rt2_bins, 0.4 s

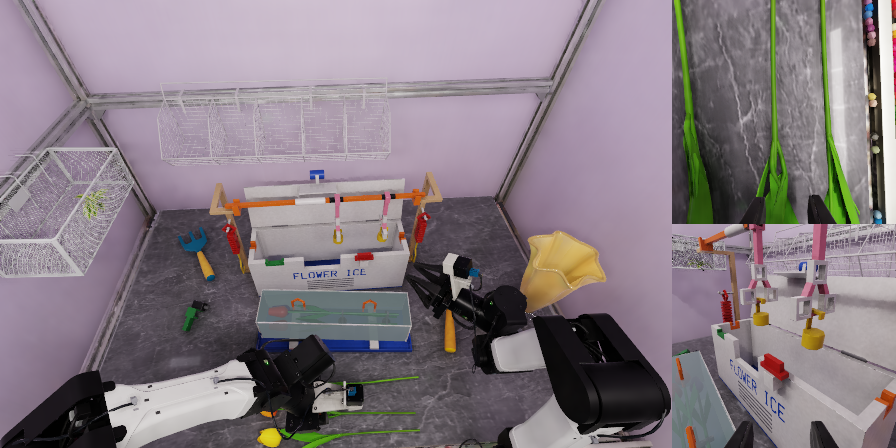R 344 -177 187, 62 78 9, 78 -62 0, 35. L 119 33 40, -5 -39 -92, -100 6 3, 27. Camera -62 11 809, 67 -3 -74, -5 -100 -1

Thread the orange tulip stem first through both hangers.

0 128 128 128 128 128 128 155 128 124 119 128 127 129 184
